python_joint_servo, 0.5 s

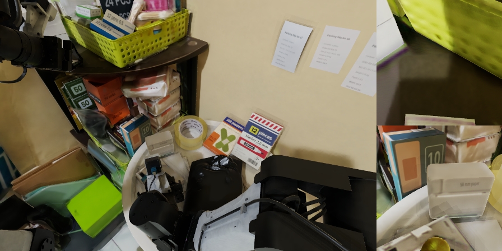R joints 77 126 56 45 53 19, 234 125 57, 90 36 -25, 38 -93 1, 17. L joints 12 80 78 -39 10 9, 400 364 283, 78 -2 -63, -3 -100 -1, 74. Camera -28 12 534, 68 7 -73, 9 -100 -1
right.servo_j([1.350, 2.191, 0.978, 0.787, 0.925, 0.332])
right.gripper.move(0.017)
left.servo_j([0.202, 1.390, 1.366, -0.676, 0.175, 0.157])
left.gripper.move(0.074)

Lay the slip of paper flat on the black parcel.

right.servo_j([1.355, 2.192, 0.969, 0.776, 0.950, 0.347])
right.gripper.move(0.014)
left.servo_j([0.201, 1.403, 1.381, -0.704, 0.173, 0.158])
